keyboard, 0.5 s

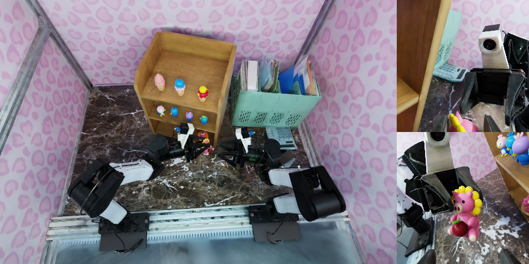R 87 793 342, -98 1 17, 16 48 86, 57. L 20 767 363, 96 2 27, 26 -36 -90, 32. Camera 972, -1 88 47, 100 1 0

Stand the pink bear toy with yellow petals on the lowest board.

R> d1 r1 w1 L> d1 f1 x32
